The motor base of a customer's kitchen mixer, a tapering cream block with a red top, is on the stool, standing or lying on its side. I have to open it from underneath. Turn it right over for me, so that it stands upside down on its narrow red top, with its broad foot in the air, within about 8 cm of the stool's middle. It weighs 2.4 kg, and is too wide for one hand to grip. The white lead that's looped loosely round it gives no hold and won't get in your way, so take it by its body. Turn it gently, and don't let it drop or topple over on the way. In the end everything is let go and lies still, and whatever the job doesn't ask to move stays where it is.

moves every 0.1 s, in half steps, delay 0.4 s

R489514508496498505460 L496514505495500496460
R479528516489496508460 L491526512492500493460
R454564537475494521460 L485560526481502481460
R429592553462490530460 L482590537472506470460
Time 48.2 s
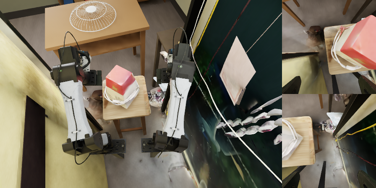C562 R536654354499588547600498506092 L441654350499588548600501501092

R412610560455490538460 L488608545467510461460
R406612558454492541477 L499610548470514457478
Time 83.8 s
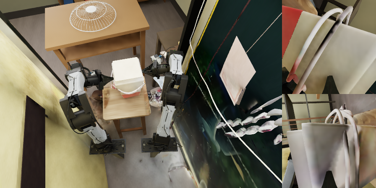C562 R502679381404526508525597493000 L462680370584538538513417554000

R522494474507518517500 L492500486499492498500
R530474475514526522500 L484500484495488496500
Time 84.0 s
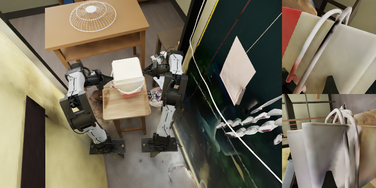C562 R502679381404526507525597493000 L462680370584538538513417554000

R529448470524520503500 L481490485500492509500
R521432468530508484500 L480482488507498521500
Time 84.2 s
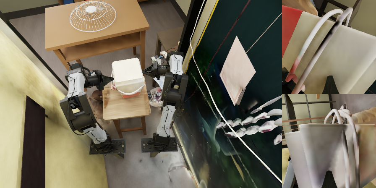C562 R502681380403524508524597490000 L462680369584539539514417553000

R511424462530498463540 L483470489515506540540
R510436460529492448540 L477460496524510553540
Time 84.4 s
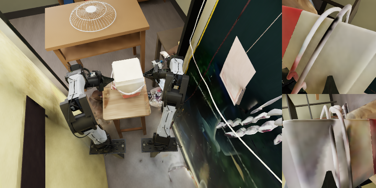C562 R504684377403521511519597487000 L462680368583539541514416552000

R514444463528492439540 L473450501531512565540
R516446466526494436540 L475450500532514567540
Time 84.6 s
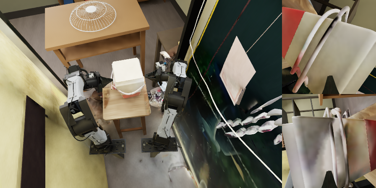C562 R507682376404519518518598491000 L460679366581540543515416552000

R516448466525496434540 L476452497528516569540
R516448466525498434524 L476456497526518568524
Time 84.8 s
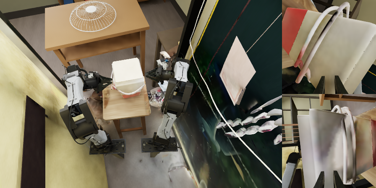C562 R508677373405526519526597499027 L460677364578546543522416550028

R512454468523498442509 L477464499521516559508
R510460472521498450500 L479470503519512551500
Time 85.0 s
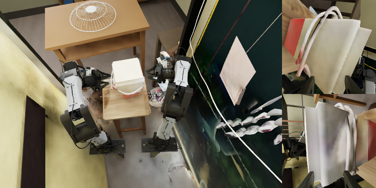C562 R509673371409538519540592507057 L458672363571554546537417541059

R506472481514500467500 L484484504509508534500
R501480490509500479500 L489492506504504520500
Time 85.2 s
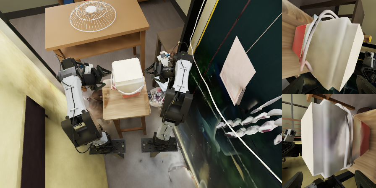C562 R511669369416550521553584513086 L457668362563561548552421533087

R496480493507500487500 L495496507501502511500
R494478494507500492500 L498494508501502506500
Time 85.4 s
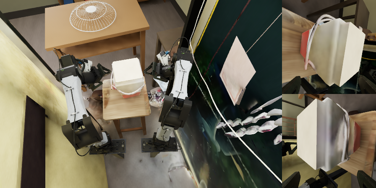C562 R512667366424560524564575518091 L455665361555567550564428526092

R493476495509500495500 L500492509
R490474494507500496500 L502492508
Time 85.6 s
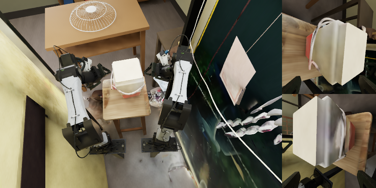C562 R513666365428565525570569519091 L454664361551570551570432523092

R492476493507500496500 L502494508
R494480497506500499500 L500498504
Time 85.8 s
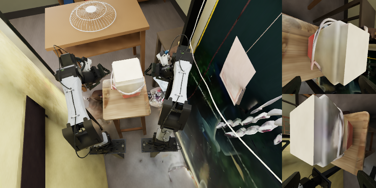C562 R514667365430567524571568519091 L453665361549571551571434523092

R498492496 L500502504
L499506503
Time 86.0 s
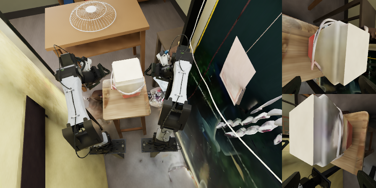C562 R513666365430567525572567519091 L453664361549571551572434522092

L499506503
hold
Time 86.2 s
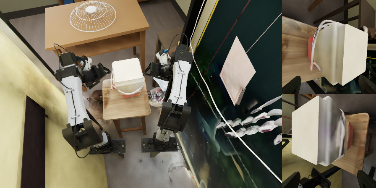C562 R513664365431568526572566521091 L454663361548571552573435521092

hold
hold
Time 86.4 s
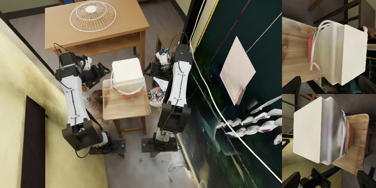C562 R513663364431568527573566521091 L454663362548571552573435521092

hold
hold
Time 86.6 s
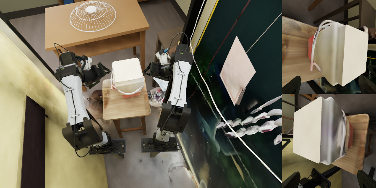C562 R513663364431568527573566521091 L454664362548571551573435521092

hold
hold
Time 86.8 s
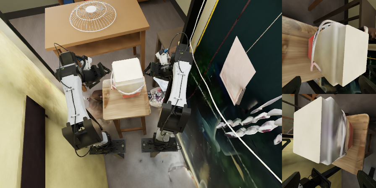C562 R513663364431568527573566521091 L454664362548571551573435522092

hold
hold
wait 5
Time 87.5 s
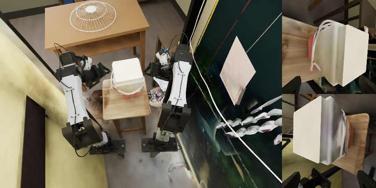C562 R513663364431568526572566521091 L454664362548571551573435522092

done
